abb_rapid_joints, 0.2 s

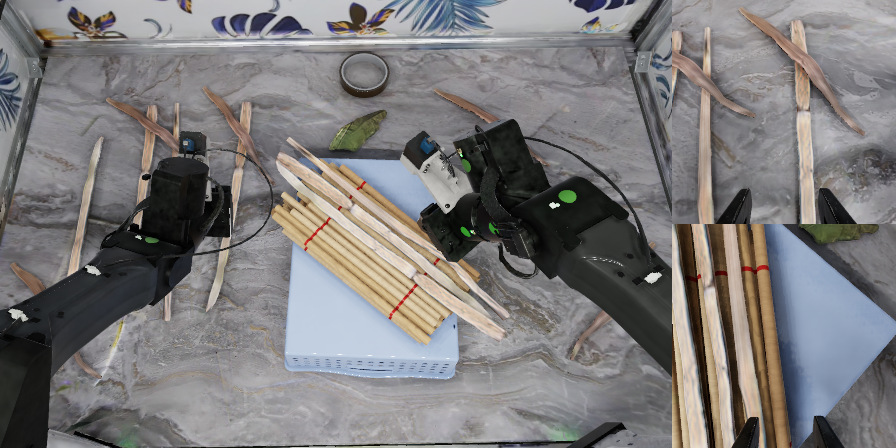R joints 28 84 69 -44 -5 -11, 320 -120 165, 39 32 -86, 63 -77 0, 33. L joints -18 92 46 3 -11 -9, 405 205 81, 73 -4 -69, -7 -100 -1, 41. Camera 11 12 838, 41 0 -91, -1 -100 -1
T_ROB_R: MoveAbsJ [27.9,84.2,68.7,-43.9,-5.1,-10.5], vmax, fine, tool0;
T_ROB_R: g_MoveTo 32.6;
T_ROB_L: MoveAbsJ [-18.4,92.4,45.9,3.1,-11.1,-9.2], vmax, fine, tool0;
T_ROB_L: g_MoveTo 41.1;

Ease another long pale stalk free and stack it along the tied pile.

T_ROB_R: MoveAbsJ [20.9,81.8,69.5,-47.1,-6.4,-11.7], vmax, fine, tool0;
T_ROB_R: g_MoveTo 36.7;
T_ROB_L: MoveAbsJ [-18.6,100.0,57.8,-12.7,-8.9,-11.5], vmax, fine, tool0;
T_ROB_L: g_MoveTo 40.2;
